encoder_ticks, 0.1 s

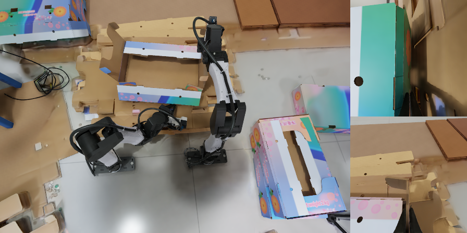R joints -1 96 87 -24 7 3, 502 -256 288, 84 -12 -52, -13 -99 2, 3. L joints -59 91 24 50 -20 75, 253 -83 121, 75 -59 -28, -31 6 -95, 0. Camera -151 -29 1017, 36 -6 -93, -8 -100 3
2039,3135,3041,1778,2125,2078,3,1371,3089,2320,2612,1820,2907,0

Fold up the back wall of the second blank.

2039,3137,3039,1778,2120,2089,0,1402,3069,2354,2566,1855,2934,0
